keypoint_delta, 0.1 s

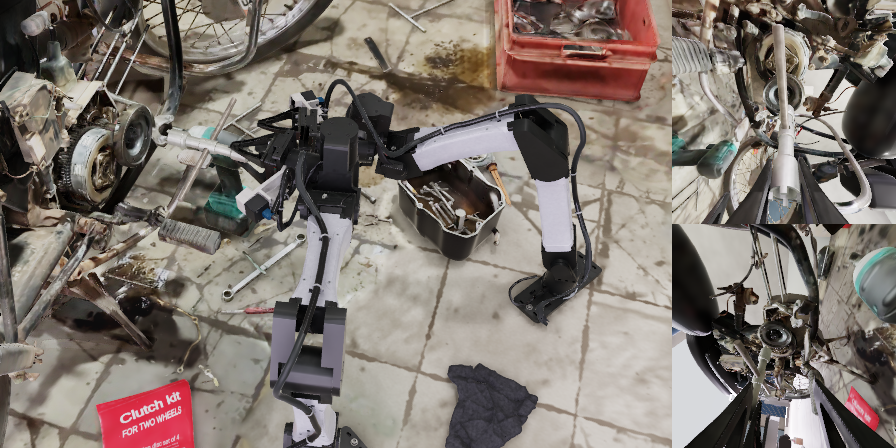R -126 913 971, -99 -13 0, -13 99 7, 59. L -155 859 876, -94 1 35, -3 -100 -5, 24. Camera 1261, 0 76 65, 100 0 0

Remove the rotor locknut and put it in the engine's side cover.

R451510487517468505496473508 L473504512497521491494474486
